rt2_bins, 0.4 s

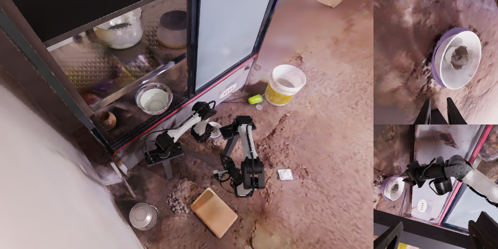R -90 -111 293, 98 17 -12, 7 27 96, 90. L 162 -125 121, 28 -44 -85, 30 -80 51, 22. Camera -445 258 1488, 48 -18 -86, -35 -94 0

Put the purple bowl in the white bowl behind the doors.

0 128 128 128 128 128 128 10 128 133 109 135 133 132 196
